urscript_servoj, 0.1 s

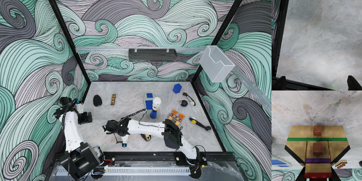R joints 76 132 115 -66 29 -106, 193 138 79, 50 -1 -87, 1 100 0, 31. L joints 34 67 64 -73 5 17, 196 412 170, 25 6 -97, 27 -96 0, 94. Camera -138 68 869, 66 -1 -75, 0 -100 0
servoj([1.3282, 2.2992, 2.0051, -1.1448, 0.4993, -1.8451]) # right
rq_move(175) # right
servoj([0.5885, 1.1781, 1.1164, -1.2706, 0.0817, 0.3045]) # left
rq_move(11) # left

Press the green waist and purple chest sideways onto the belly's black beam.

rq_move(255) # right
rq_move(12) # left
